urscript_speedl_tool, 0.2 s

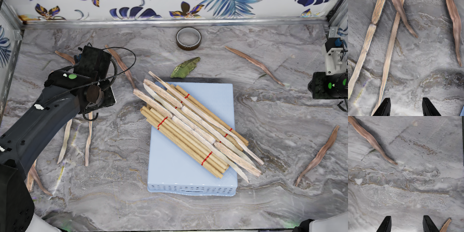R 389 684 394, -1 88 47, 100 0 1, 37. L -220 718 375, -14 91 39, 94 0 34, 38. Camera 838, -1 91 41, 100 1 0

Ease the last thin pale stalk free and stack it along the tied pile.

speedl(in_tool([0.000, 0.000, 0.000, 0.00, 0.00, 0.00]), a=5) # right
rq_move(156) # right
speedl(in_tool([0.005, -0.086, 0.120, -0.04, 0.02, 0.29]), a=5) # left
rq_move(151) # left
